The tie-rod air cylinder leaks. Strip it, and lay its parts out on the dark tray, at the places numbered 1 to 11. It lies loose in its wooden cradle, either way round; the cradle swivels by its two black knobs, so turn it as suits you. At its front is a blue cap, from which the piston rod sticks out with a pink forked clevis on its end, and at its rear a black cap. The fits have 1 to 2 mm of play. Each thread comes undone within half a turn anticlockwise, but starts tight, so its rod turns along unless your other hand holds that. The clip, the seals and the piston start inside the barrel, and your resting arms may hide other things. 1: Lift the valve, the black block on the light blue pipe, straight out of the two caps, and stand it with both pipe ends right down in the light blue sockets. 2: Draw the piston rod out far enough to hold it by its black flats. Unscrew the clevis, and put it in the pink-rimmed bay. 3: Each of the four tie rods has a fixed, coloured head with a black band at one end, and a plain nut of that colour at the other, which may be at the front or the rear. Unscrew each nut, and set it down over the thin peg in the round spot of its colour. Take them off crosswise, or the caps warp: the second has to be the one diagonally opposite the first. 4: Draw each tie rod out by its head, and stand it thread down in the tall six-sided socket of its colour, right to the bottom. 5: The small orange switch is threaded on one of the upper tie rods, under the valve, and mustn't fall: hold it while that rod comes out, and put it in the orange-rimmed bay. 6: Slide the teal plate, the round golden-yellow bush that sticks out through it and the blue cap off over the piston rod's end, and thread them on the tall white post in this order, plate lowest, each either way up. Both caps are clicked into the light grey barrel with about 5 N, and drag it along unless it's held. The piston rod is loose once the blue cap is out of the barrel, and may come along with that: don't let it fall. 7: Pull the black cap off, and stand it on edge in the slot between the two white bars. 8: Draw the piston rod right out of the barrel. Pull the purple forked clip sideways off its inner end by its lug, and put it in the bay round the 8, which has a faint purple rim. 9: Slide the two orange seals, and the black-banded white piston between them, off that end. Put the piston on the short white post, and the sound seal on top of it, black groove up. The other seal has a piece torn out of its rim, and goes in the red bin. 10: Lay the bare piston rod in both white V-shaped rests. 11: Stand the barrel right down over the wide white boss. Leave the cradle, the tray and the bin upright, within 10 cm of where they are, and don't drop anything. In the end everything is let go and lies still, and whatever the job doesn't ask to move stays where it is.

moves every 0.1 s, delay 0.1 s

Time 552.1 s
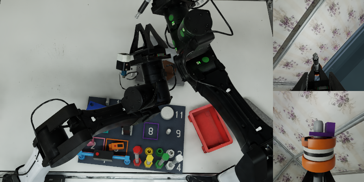C570 R518636380471483594568566533014 L508658357479467592435434462034

L502504501
L502504501
L502504502
L502504502
L502504501
L502503501
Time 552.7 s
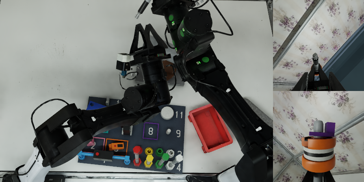C570 R518637380471484594568566532014 L508658357479467592435434461034

hold
hold
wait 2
L499499500498502504500
L498498501495504507500
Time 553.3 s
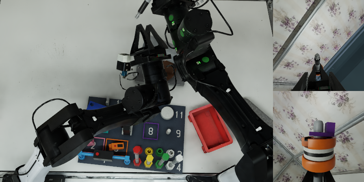C570 R518636380471484594568566532014 L508659358479467592436434462034

L494497498492508512500
L490484493492511514500
L484475488492514514500
L483476488492514514500
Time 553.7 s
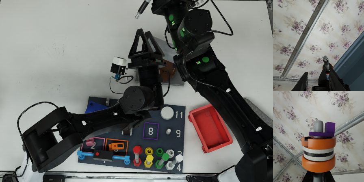C570 R518636380471484594568566532014 L508663356490474596446420473034

R499501499501496497490 L482486487490515517500
R499502499502492495490 L483496485489515519500
R497504497503486492490 L482502481488516520500
R493506493504481488490 L480503478487516520500
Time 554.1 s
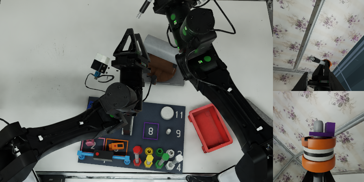C570 R520636381469483593568565534014 L501659352507482598458410487034

R488510488505477486490 L478504474487516519500
R484514484506474484490 L476507471487516519500
R481519480506473483490 L474513468486516520500
R480522477506472483490 L473518466486516520500
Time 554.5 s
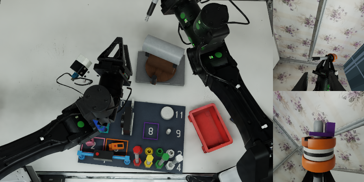C570 R520637380451484586567556548014 L493658344525496597476403502034

R480524474507473483490 L473520464486516520500
R480525473507474483490 L472522463486515520500
R483523478506479487490 L479519472489512516500
R484523478506480487490 L477520472489511515500
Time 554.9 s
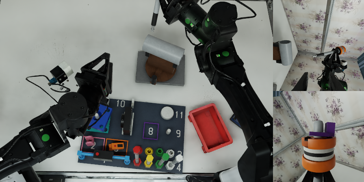C570 R516641376431488571561544566014 L485661333539512591494401516034

R484526478505480487490 L475523471489511516500
R487527481504483488490 L476519473491510514500
R486532481504483487490 L473515470491510513500
R485536480504482487490 L471516469490511514500
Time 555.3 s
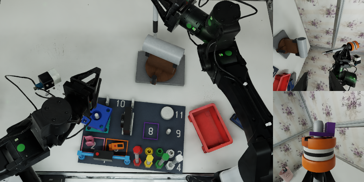C570 R513643370419491558552534578014 L478666326547527584510404525034

R486535483502484488490 L474514473491510513500
R483540480503483487490 L472510471490511513500
R480544477503481486490 L471506468489513513500
R483540482502484488490 L476502474492510510500
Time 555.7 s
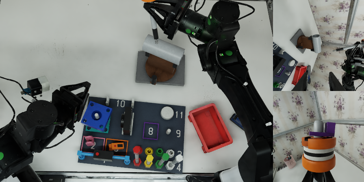C570 R509647365411496545543523587014 L470673318550543575527410534034

R482544479502483487490 L478503475491511510500
R478545475503481486490 L479507476489513512500
R474547468505477485490 L482505482489513512500
R472548465507475485490 L489506487489513512500
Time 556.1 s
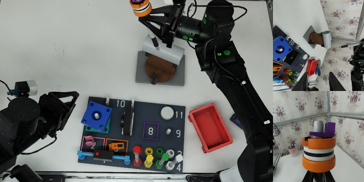C570 R505654359405505532533514594014 L462674313551556565539418541034

R472546463508475485490 L497505489492511508500
R473545461508475486490 L499501492496507505500
R480537469505481490490 L498495493501504501500
R481538468505481490490 L497490496504502500500
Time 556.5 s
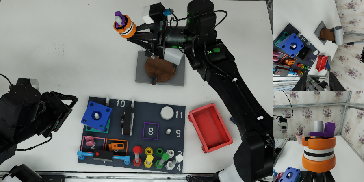C570 R497664351402516514514501599014 L462679311550569553552428546034

R481540467505480490490 L497487498505500499500
R482535470504482492490 L497487500505500498500
R481538466503480492490 L497488500505499498500
R481540463503480492490 L498492501503499499500
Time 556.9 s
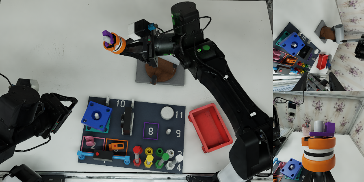C570 R492671345403525502500492600014 L461678310551568553552427544034

R483535466502481493490 L499496502
R481537463502480494490 L500498502
R481538463503479494490
R484535466502481494490
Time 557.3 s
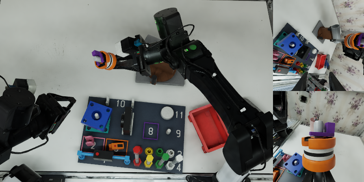C570 R486679337406532489483485597014 L461675309552566554551425542034

R485535466501481494490
R488533468501482494490
R489532470500483495490
R493528474499486495490
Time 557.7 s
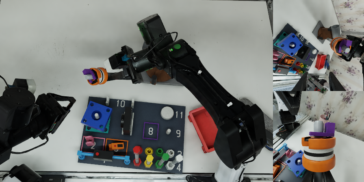C570 R480686331410538477467478592014 L461675309552566554551425542034

R495526476497487495490
R497523479497487495490
R496521479497487496490
R498522478495488495490
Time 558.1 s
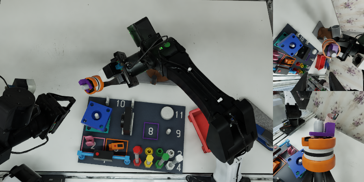C570 R477690328414542470457474586014 L461675309551566555551425542034

R499521477494489495490
R499519478494490495490
R500518479494487495490
R500519478495484494490
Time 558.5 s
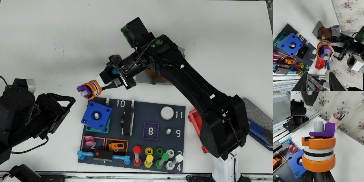C570 R475692326418545464449472581014 L461675309551566555551425542034

R502517480493487494490
R506517478491491494490
R508514478489494494490
R506511481490496496490
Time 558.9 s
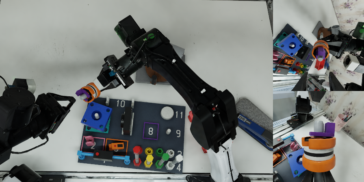C570 R474694325423548458441470575014 L461675309551566555551425542034

R504510483490497496490
R503510484490497496490
R503510485490498496490
R503509488491498497490
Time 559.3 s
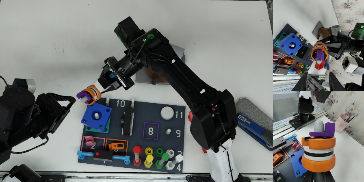C570 R475695324424548456439472574014 L461675309551566555551425542034

R502505492493499498490
R501501496495500500490
R500498498497500501490
R500497499
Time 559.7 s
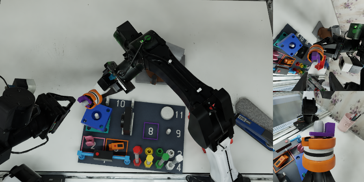C570 R475697321426547452438478575014 L461675309551566555551425542034

R500497500
hold
hold
hold
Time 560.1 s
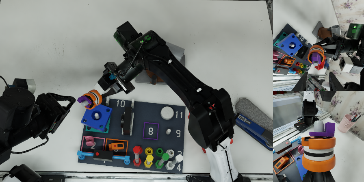C570 R475697321426546452438479575014 L461675309551566555551425542034

hold
L501505502500499499500
L501509504501498498500
L502513505501497497500
L503513506501496497500
L504508508501496497500
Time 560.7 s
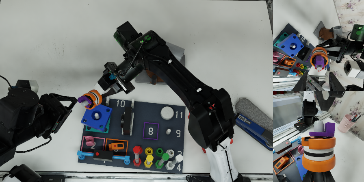C570 R475697321426546452438479575014 L461680310551566555550425544034

L505507509502497497500
L506507509502498498500
L506508508
L505505506
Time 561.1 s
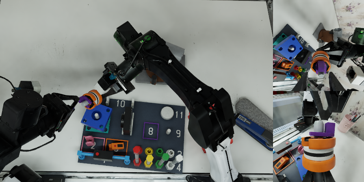C570 R475697321426546452438479575014 L462683312551565557547424545034

L504503507
L504504506
L505506506
L505507507
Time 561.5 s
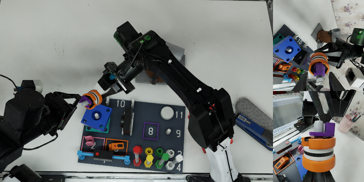C570 R475697321426546452438479575014 L463683314552563558545422544034

L506507507
L506506507
L505504505
L503503503
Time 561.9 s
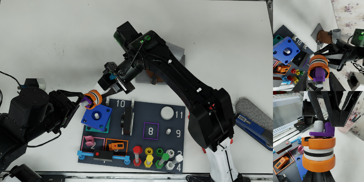C570 R475697321426546452438479575014 L465684316551563558545422544034

L502503501
L501503501
L501504501
L501503501
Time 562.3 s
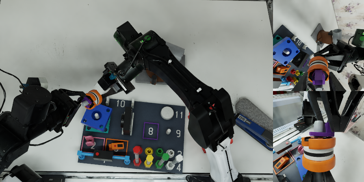C570 R475697321426546452438479575014 L465685316551563558546423544034

L500503500499500500466
L500502500499500500466
L500502499499500500486
L500502499499500500490
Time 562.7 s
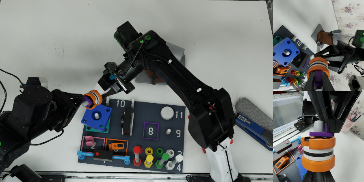C570 R475697321426546452438479575014 L465685317551563558546423544011

L501502499499500500490
L501502499499501500490
L500502499
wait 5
L501501499
L501501498
hold
hold
hold
R500499498 L497501502500498501490
R501499495499499500490 L494500504501497501490
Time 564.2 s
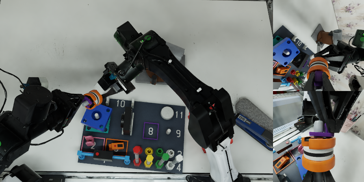C570 R476697321426546452438479576014 L465685317551564558546423544011

R502499493 L491499506501495502490
R503499492498499499490 L489499508502494502490
R504499490 L487499510502493503490
R504499489498498499490 L484498512503492504490
R505499487498498498490 L481497514504490504490
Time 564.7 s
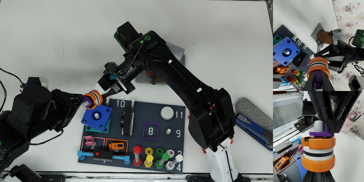C570 R476697321426546452438480576014 L466686317552564557546423544011

R506498486498497498490 L478496516505488505490
R507498484497497498490 L476496518506487506490
R507498482497496498490 L473496520506485507490
R508498480497496498490 L470495522507484507490
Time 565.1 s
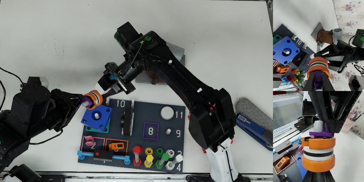C570 R476697321426546452438480576014 L466686317553564556546423544011

R509498479497496497490 L468495524508482508490
R510498477496495497490 L465494526508481509490
R510497476496495497490 L463494528509479509490
R510497476496495497490 L462493528509479509490
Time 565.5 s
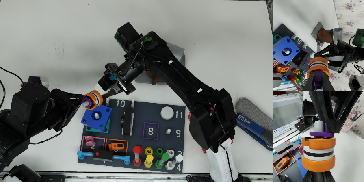C570 R476697320426546452438481576014 L466686317554564555546423544011

R511497474496495497490 L460492530510477510490
R512497473496494497490 L458492532510476511490
R512497473496494497490 L457492532511475511490
R511497473496494497490 L456491532511475511490
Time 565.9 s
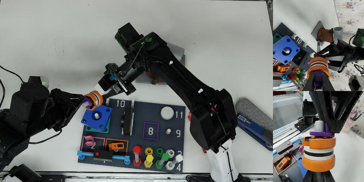C570 R476697320425546452439481577014 L466686316554564555546423544011

R511497473496494497490 L456491532511475511490
R511497473496494497490 L456492532511474511490
R511497473496494497490 L456491532511474511490
R511497473496494497490 L456491532511474511490
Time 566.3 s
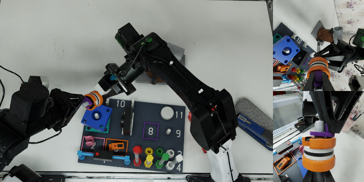C570 R476697320425546452439481577014 L466686316555564554546423544011

R511497473496494497490 L456492533511474511490
R511497473496494497490 L456491532511474511490
R511497473496494497490 L456491532511474511490
R512497471495493496490 L453491535512473511490
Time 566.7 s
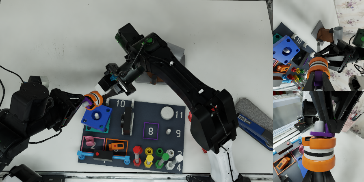C570 R476697320425546452439481577014 L466686316555564554546423544011

R513497468494493496490 L451490536512472512490
R513497466493493495490 L449490538512471512490
R513497466493492495490 L449490538513470512490
R514496465493492495490 L446488539514469513490
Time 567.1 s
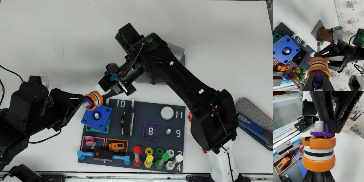C570 R476697320425546452439481577014 L466686316555564554546423544011

R515496463493492495490 L444487541514468514490
R516496462492492495490 L442488543514468514490
R516496462492492495490 L443487542515468514490
R515496462492492495490 L442486541515467514490
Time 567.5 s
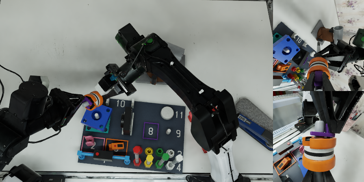C570 R476697320425546452439482577014 L466686316556564553546423544011

R515496463493492495490 L442486542515467514490
R515496463493492495490 L443487542515467514490
R515496463493492495490 L443486542515467515490
R515496463493492495490 L443486542515467515490
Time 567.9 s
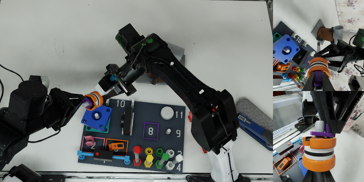C570 R476697320425546452440482578014 L466686317556564553546423545011

R515496463493492495490 L443486542516467515490
R515496463493492495490 L442485542516467515490
R516497463493492494490 L441488542515467515490
R517499463494492493490 L440492542513467516490
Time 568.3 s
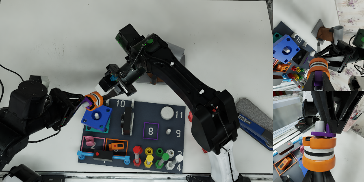C570 R476697319425546452440482578014 L466686317556564553546423544011

R517499463494492493490 L440492542514467516490
R516499465494492494490 L443491539513468515490
R509498478497495497490 L470489521510483509490
R506503489497498497490 L486489512507491505490
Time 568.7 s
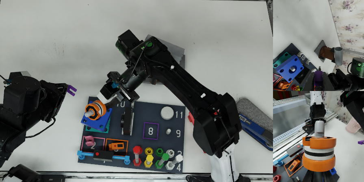C570 R479696312430547447435487575014 L453687326534565568543425550011

R505505493497499497490 L490489510506494503490
R505504494498499497490 L493489509506495502490
R504503495 L495489507505496501490
R502502497 L497491505504497500490
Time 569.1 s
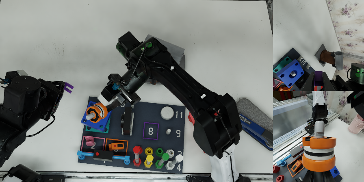C570 R480697310431547445434489574014 L451687327529564571544425550011

R501502498 L498493503503498499490
L500494502
L501495500
L501496499
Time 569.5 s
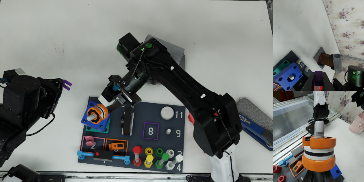C570 R480697310431547444434491574014 L450685329527562573543424549011

L501497499
L501497499
L501498499
hold
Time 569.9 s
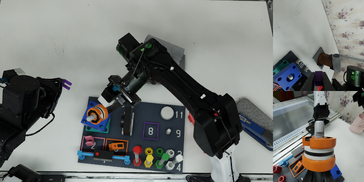C570 R480697310432547444433491574014 L450685329527562574542423549011

hold
hold
hold
hold
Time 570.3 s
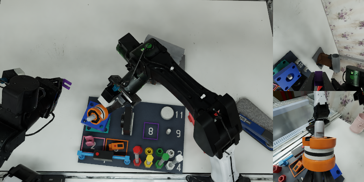C570 R480697310432547444433491574014 L450684329527561574542423548011

hold
R507495513501505501490 L501501498497505503490
R515489525503510501490 L501501496494509505490
R514490523503510500490 L501502496495508505490
R519487530503513500490 L506511494492510507490
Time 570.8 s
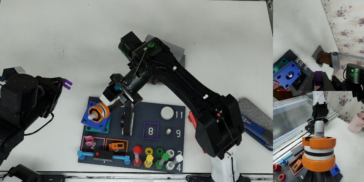C570 R481696311431548446434489575014 L451683328529562573544424547011

R521487530503515499490 L512519490490512509490
R521489530502515498490 L514520491490513510490
R525487533503517498490 L521523489490514511490
R527485535503518499490 L525528488489514512490
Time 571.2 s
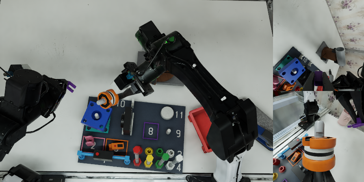C570 R489691320423550460447485583014 L454685327532569565554430547011

R525488532503517499490 L525526488490513511490
R525487531503517499490 L525528490491512512490
R525488530503517499490 L525529490492511512490
R526488530503517499490 L528529490492511512490
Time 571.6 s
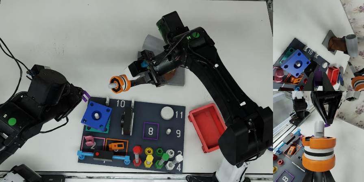C570 R498686328418552476462482591014 L464692323535577553567440544011

R528487529503517499490 L529529491492510512490
R528487529503517500490 L529528492492510512490
R528487527503517500490 L530528492493509512490
R520492521502513500490 L518521494494506510490
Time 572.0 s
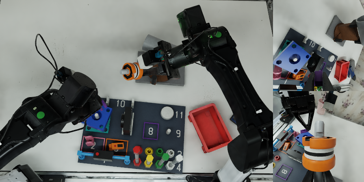C570 R507681335416553491477479595014 L477700319534584542578450537011

R520491521502513500490 L518521494494506510490
R522490522503514500490 L521521493494507510490
R527488524503516500490 L528526491493509512490
R522490521503513501490 L518523491494507510490
